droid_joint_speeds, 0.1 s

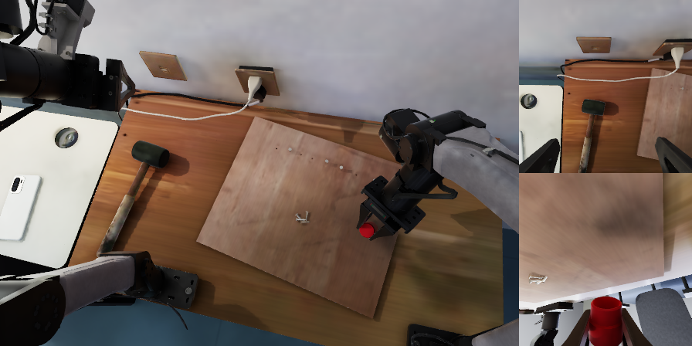R joints 30 106 72 -74 -28 63, 184 -107 85, -47 29 -83, -60 -80 6, 27. L joints 12 77 100 -84 7 10, 279 354 324, 49 0 -87, 1 -100 0, 92. Camera 46 12 738, 31 16 -94, 21 -97 -10

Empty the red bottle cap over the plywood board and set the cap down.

[0.06, -0.30, -0.24, 0.26, 0.65, 0.10, 0.74, 0.00, 0.00, 0.00, 0.00, 0.00, 0.00, 0.00]
